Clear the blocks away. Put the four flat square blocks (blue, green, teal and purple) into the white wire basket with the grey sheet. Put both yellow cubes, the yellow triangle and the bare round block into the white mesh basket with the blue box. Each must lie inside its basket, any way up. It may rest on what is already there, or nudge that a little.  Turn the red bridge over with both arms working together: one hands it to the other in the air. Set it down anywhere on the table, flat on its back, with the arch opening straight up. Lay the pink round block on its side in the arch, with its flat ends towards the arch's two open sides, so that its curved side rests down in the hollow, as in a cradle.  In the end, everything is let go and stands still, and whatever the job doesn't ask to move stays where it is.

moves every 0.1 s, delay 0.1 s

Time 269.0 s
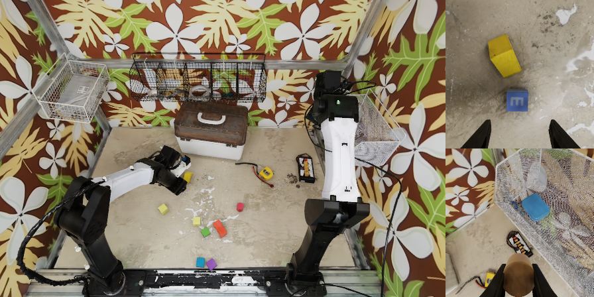C552 R591633383550570551572500430028 L454713369520595525579499438058

R534505497503521492490 L503508508
R537505497504523490490 L503507510
R540506497505526490490 L504505512
R541510499504527489490 L505503513
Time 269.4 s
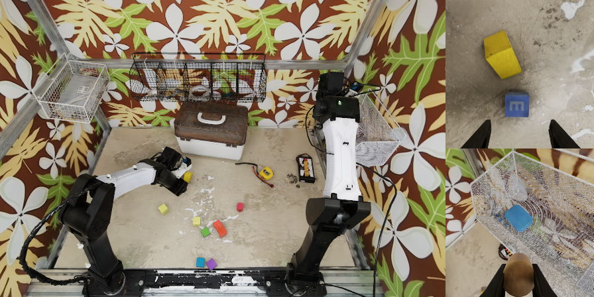C552 R600633382563564545559499419028 L454717369519595523579499438058

R541511500504527489490 L505503513
R541515502502527489490 L505503513
R538517502501525490490 L504503511
R535514501501523491490 L504504511
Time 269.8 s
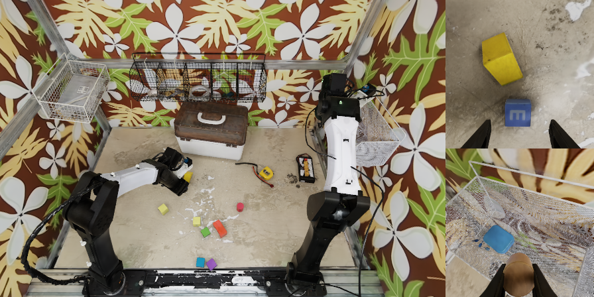C552 R611633382577555532538500408028 L455719370519595523579499438058

R533517497501519492490 L504503510
R531521494501515493490 L504503510
R529530492499511495490 L504503509
R524528492499507496490 L504503509
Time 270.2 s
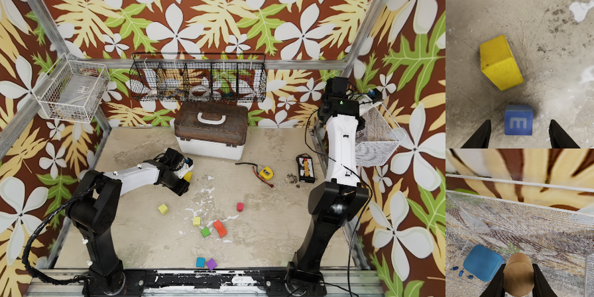C552 R620639381584551520523499403028 L456721371520595524579499438058

R517513493502504496490 L503502508
R513504493503503496490 L503501508
R511503494502502496490 L503500507
R510508494500502497490 L503500507
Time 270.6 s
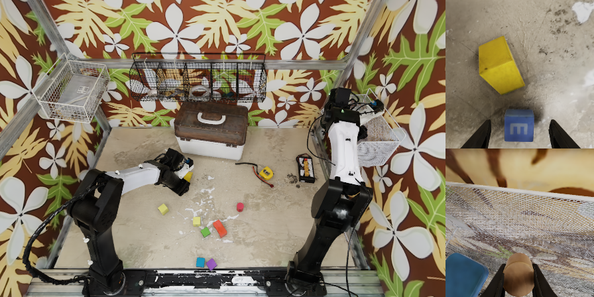C552 R626646380585550517519500402028 L456722372520595524579499438058

R509512494 L503500507
R506511495 L503500506
R505509495 L503500506
R505507495 L503500507
